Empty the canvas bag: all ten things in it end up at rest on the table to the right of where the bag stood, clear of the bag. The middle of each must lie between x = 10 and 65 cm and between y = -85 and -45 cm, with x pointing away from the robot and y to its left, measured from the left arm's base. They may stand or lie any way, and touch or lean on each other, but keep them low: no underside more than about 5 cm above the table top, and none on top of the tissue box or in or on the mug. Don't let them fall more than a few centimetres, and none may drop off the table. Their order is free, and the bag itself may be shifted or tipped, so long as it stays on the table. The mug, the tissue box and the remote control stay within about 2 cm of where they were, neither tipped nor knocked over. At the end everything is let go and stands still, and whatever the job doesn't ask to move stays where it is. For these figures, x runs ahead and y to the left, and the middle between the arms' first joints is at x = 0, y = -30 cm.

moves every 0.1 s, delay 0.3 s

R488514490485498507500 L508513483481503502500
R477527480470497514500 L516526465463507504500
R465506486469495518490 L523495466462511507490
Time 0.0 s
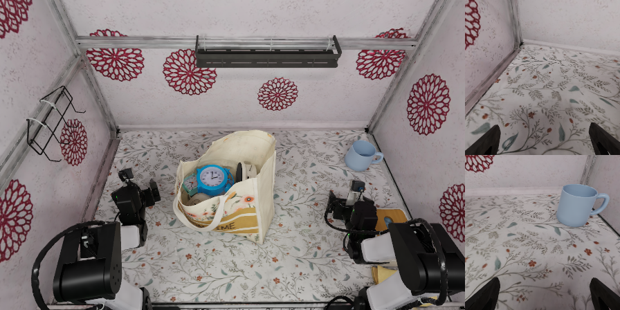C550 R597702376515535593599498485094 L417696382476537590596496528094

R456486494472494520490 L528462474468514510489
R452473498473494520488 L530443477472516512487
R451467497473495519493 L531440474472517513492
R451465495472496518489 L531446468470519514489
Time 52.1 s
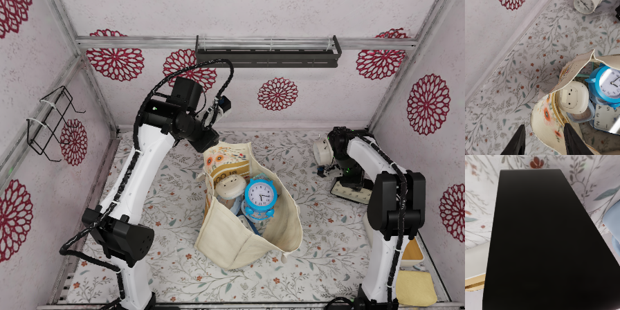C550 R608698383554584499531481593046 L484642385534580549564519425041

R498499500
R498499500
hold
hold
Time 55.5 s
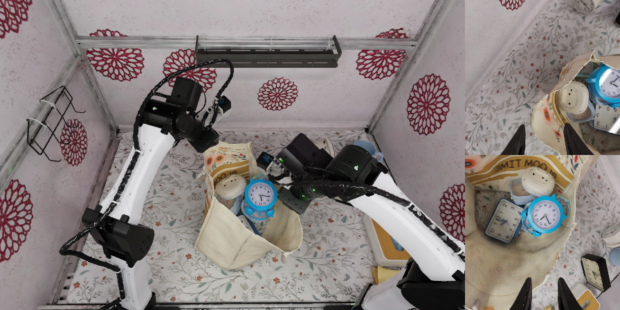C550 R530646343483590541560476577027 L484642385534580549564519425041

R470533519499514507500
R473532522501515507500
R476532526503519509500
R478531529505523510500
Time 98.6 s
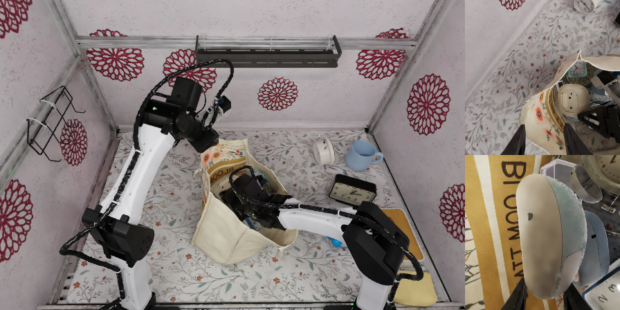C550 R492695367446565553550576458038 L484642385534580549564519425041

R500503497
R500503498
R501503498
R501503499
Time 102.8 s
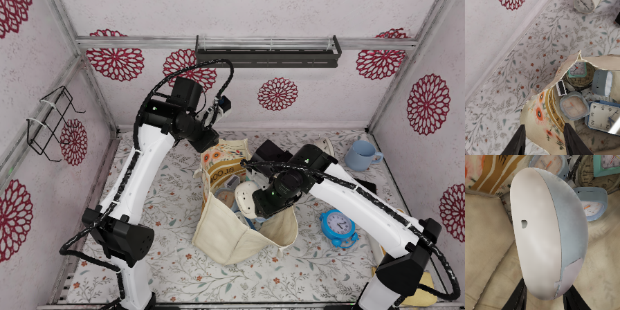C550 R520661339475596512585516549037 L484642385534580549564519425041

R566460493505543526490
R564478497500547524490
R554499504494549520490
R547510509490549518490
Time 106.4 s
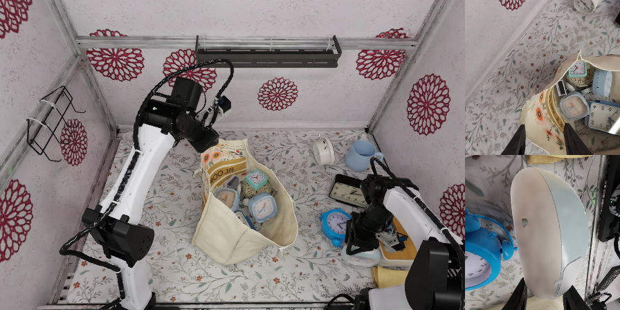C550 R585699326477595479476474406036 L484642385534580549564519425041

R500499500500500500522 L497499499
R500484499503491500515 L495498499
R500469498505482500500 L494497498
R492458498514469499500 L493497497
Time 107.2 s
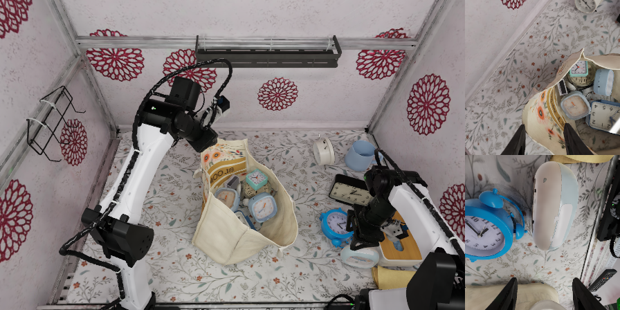C550 R584689329480597489493487401057 L482642386534580549564519425041

R475462502524451494500 L492493492
R473461504525451494494 L492492492
R470460505525451493495 L491492492
R465459507524450493491 L491491492
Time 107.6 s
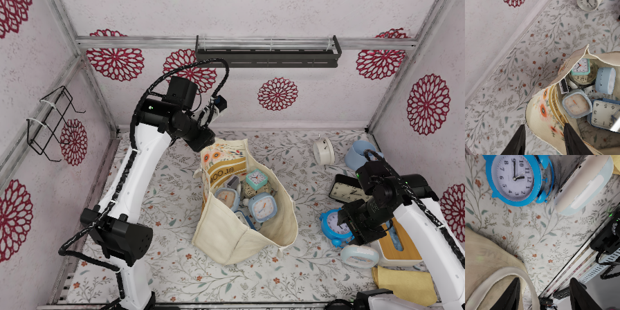C550 R575674327483598507541514410050 L481643386534581549564519425041

R460459509524449492493 L492491491
R450460513523448491488 L492491491
R441462517522447491491 L492492491
R432471523519449490490 L492492491
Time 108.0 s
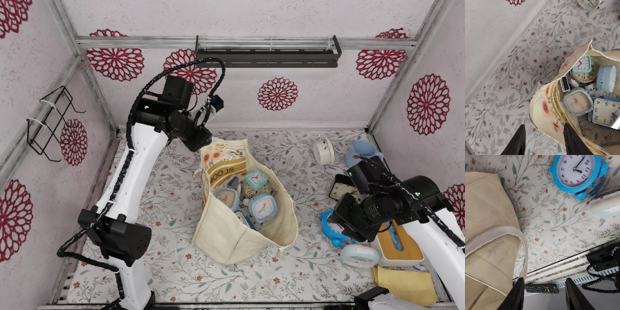C550 R564660327478595523580531448041 L478642386533581549564518425041

R426482528517452488494 L492492491
R427505534511459485500 L492492491
R431523538508466482500 L492491491
R448546537504473478500 L494491492
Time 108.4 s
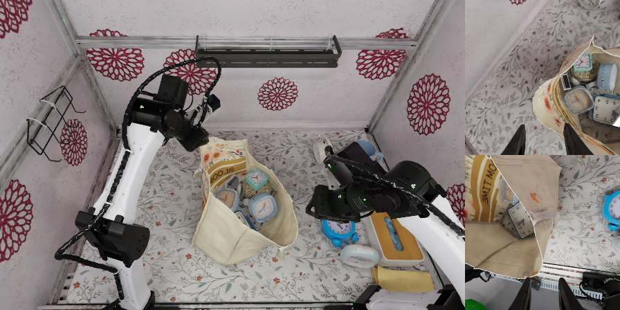C550 R544647331470591527595530504027 L476641385534581549564518425041

R460563533501476474500 L497492492
R476574527499474470500 L499492492
R484576525499470468500 L499492493
R492565522500463471500 L499492493
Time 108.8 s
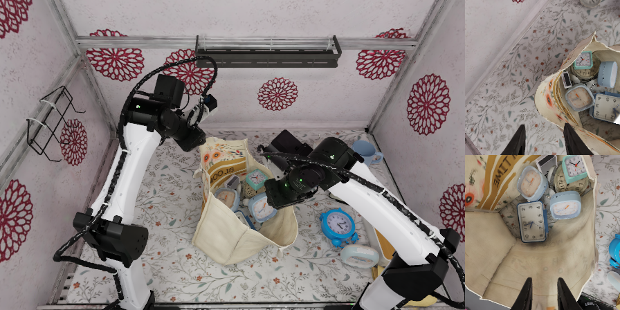C550 R524656341480596519592511538026 L475641385533581548564518425041

R496556519500457473500 L499493494
R501540515500452477500 L499495496
R503531512499449479500 L499498498
R505522511498448480500
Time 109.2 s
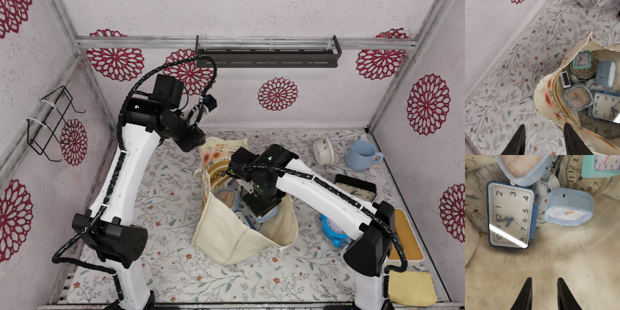C550 R520678348507599511576488563026 L474640384534581548564518425041

R505518511497447481500 L500502501
R504516514497447482500 L500502501
R503516516497448481500 L500502501
R500515524497448481511 L500502502
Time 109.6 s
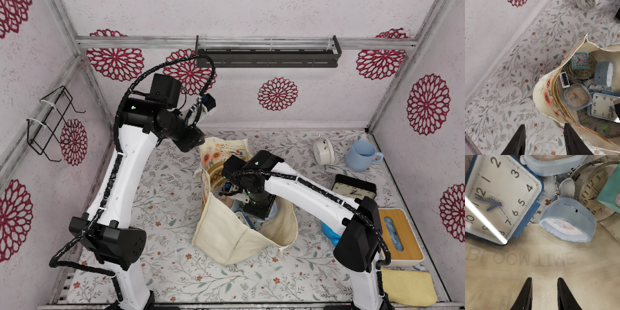C550 R521684351518597516536478591026 L474639383535580549563518425041

R498515531498448480511 L500502502
R494517542498450479522 L500502502
R491515552499453480516 L500502502
R488514560500459482525 L500502501
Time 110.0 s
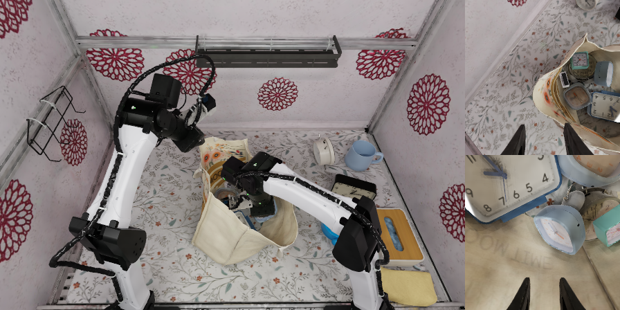C550 R522686355523594523485480597033 L474639383535580549563518425041

R488515560500464482518 L500502501
R484516557502473487523 L500502501
R481516552504481491514 L500502501
R488514533503488494507 L500502501
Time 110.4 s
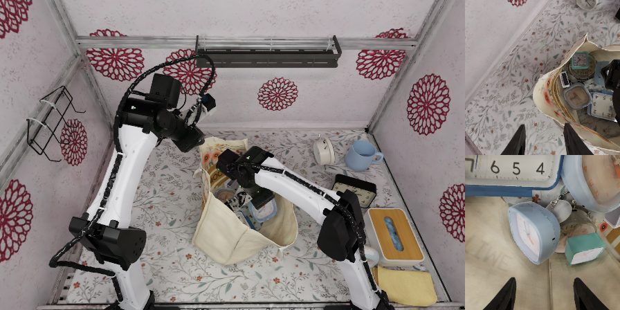C550 R519688369526591533443487581064 L474639383535580549563518425041

R495512517501493495500 L501502501
R500511505500496495500 L501502501
R500510504500498496500 L501502501
R500510503500499496500
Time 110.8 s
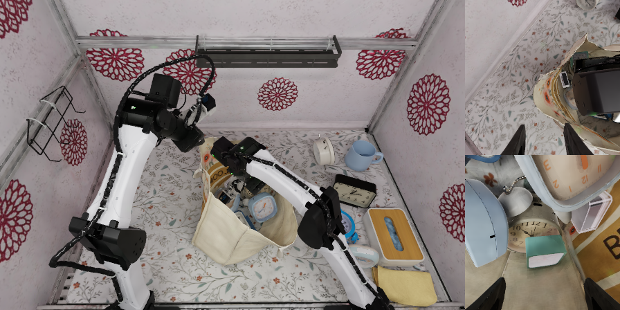C550 R513691383524588541429487569082 L474639383535580549563518425041

R499510503500499497500
R500510502
R499508501
R499505501
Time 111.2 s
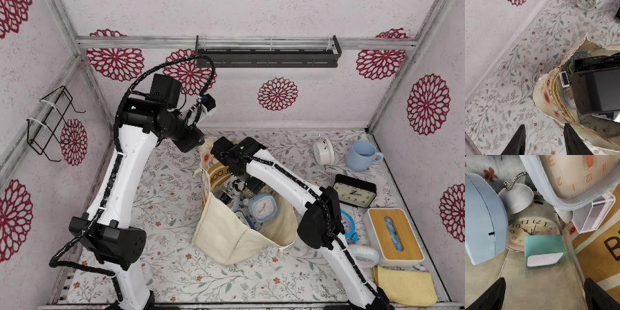C550 R513691384524588542427488567082 L474639383535580549563518425041

R499504500
R499503500
hold
hold
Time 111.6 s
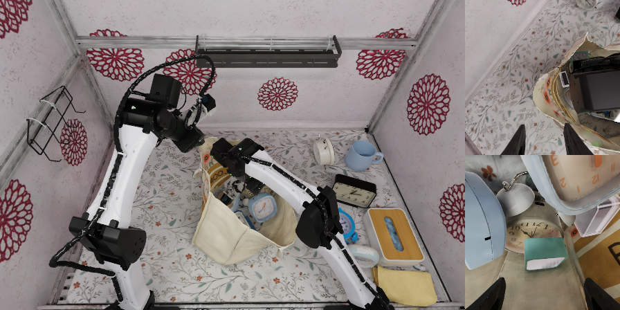C550 R514693384526587541427490567082 L474639383535580549563518425041

hold
hold
hold
hold
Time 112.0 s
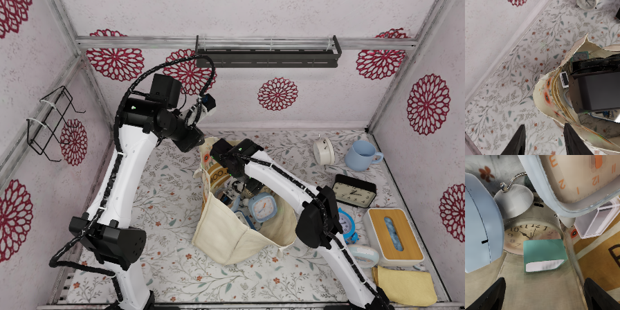C550 R513693385526587541427490567082 L474639383535580549563518425041

hold
R498505508502500502500
R496512517504499504500
R500520519503499503500
R505522519502500502500
R508515515
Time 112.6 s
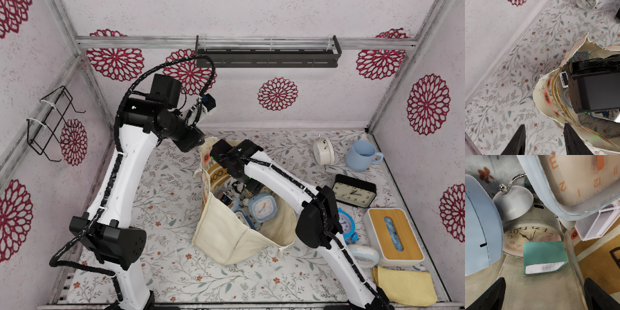C550 R513695385526587542426490567082 L474639383535580549563518425041

R507510510501501501500
R504502505
R503500502500501500500
R504500502500501500460
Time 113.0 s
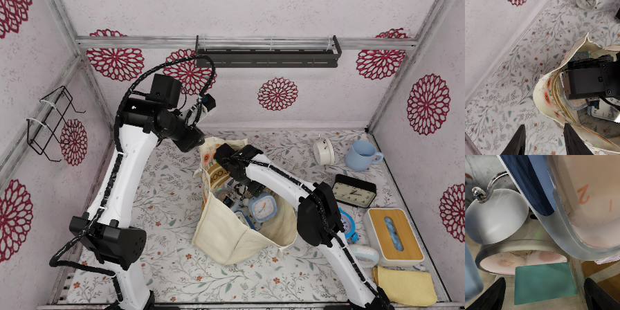C550 R515703388526587541426491567082 L474639383535580549563518425041

R504500502500501500460
R503500502500501500478
R503499502500501500480
R503499503500501500480
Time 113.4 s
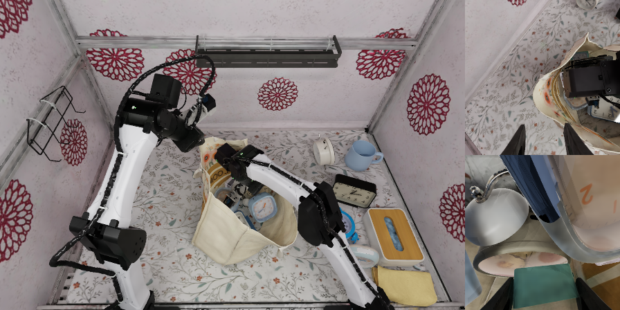C550 R516703389526587541426490567062 L474639383535580549563518425041

R503500502500501500480
R503500502
R503499502
R500496499503498503490
R498493497505496506490
R495488493508493510490
R490484490510492514490
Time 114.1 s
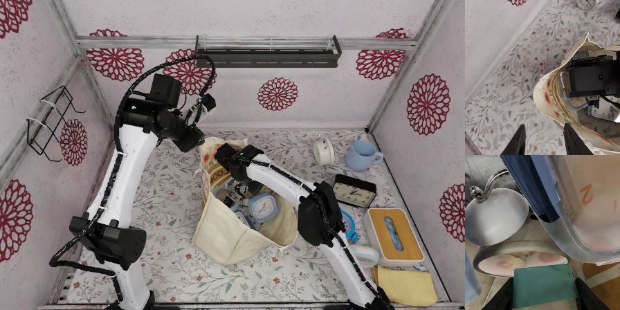C550 R516703389526587541426490567062 L474639383535580549563518425041

R486482491509492514490
R483482493508493513490
R484486495505494509490
R485487496503496507490
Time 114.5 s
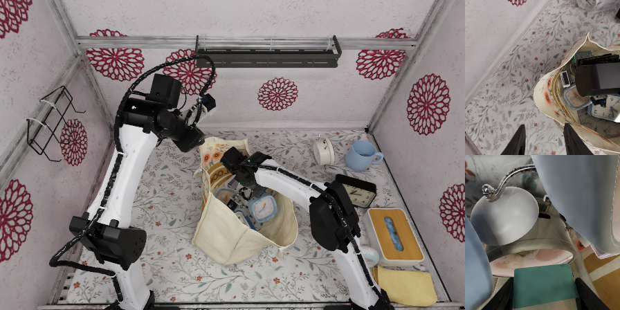C550 R517702387518585549425480563061 L474639383535580549564518425041

R487487495502496505490
R488487494501497505490
R488487495501497505490
R489487495502497505490
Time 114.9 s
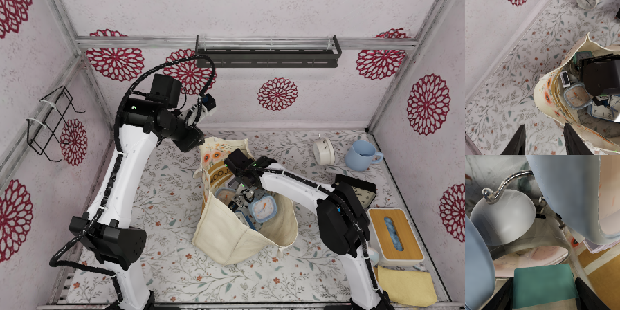C550 R517702386513584552424475560061 L474639383535580549563518425041

R491487496502497504490
R493487497502498503490
R493490499502499502490
R495495500
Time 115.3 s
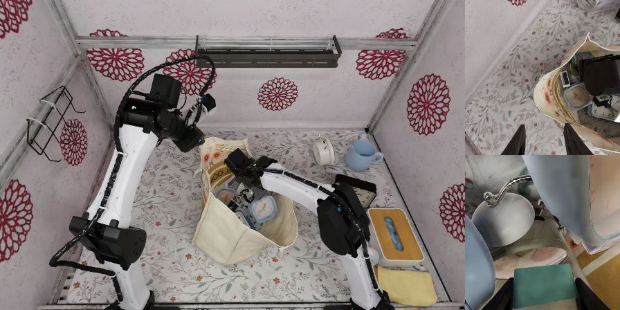C550 R516702386511585551424474560061 L474639383535580549563518425041

R497498501
R499498502
R499498503
R499498503
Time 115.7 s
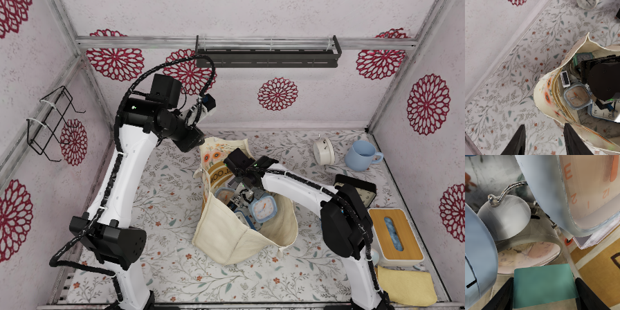C550 R515699385509585552424472558061 L474639383535580549563518425041

R499498502
hold
R501502500
R501502500
R501502500
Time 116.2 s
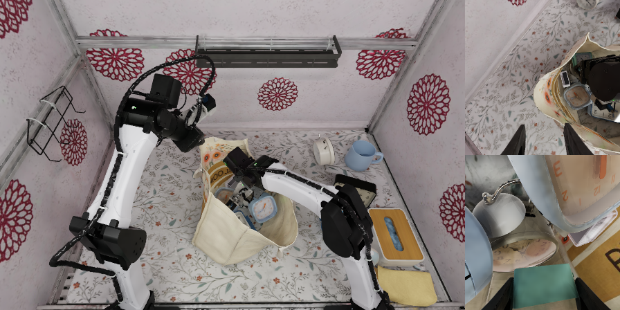C550 R514698385508584553424471558061 L474639383535580549563518425041

R501502500
R502503500
R502503500
R483485496510498518490
R465467493519496536490
R467463481519499543490
R468456480517502546490
R474463485511507543490
R481476487504510540490
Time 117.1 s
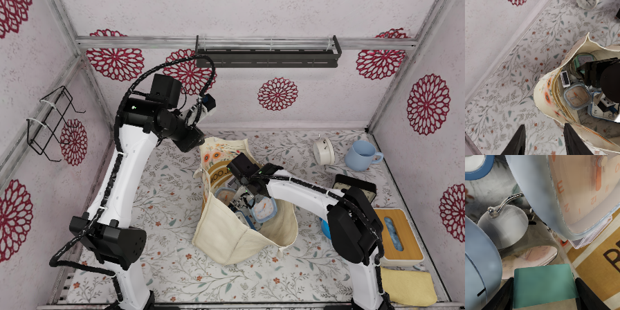C550 R513698382498581558428458555061 L474639383535580549563518425041

R485485490499512537490
R488488490496514535490
R489487492494515534490
R489485493493516534490
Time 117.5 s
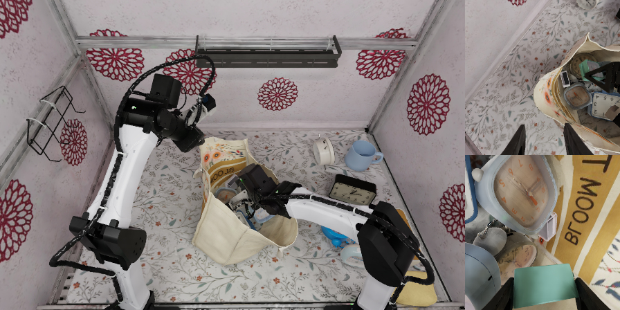C550 R508690375476570567452431554061 L474639383535580549563518425041

R490486494492517534490
R491488493491517533490
R492490493489517533490
R492490492488517532490
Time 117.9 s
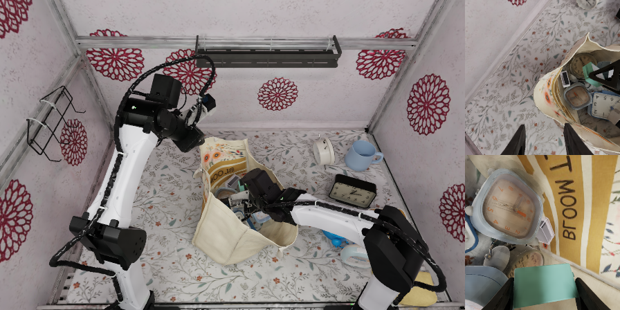C550 R507689373469567568482426565061 L474639383535580549563518425041

R491490492487517532490
R491490491487517531490
R491491489485517531490
R492492488484516530490
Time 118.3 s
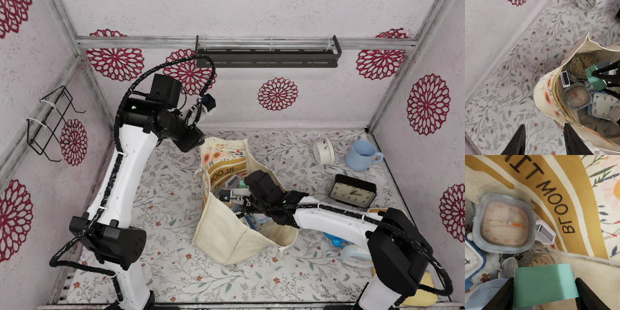C550 R507688372466566567513433573061 L474639383535580549563518425041

R492492486483517529490
R492495484481517527490
R493498481478517524490
R493500479476516522490
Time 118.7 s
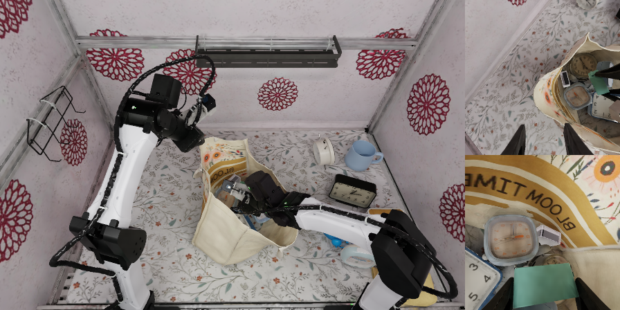C550 R506687370462566565542450576061 L474639383535580549563518425041

R495496474475516518490
R495491471474515515490
R501478466474510510490
R507466463475506506490
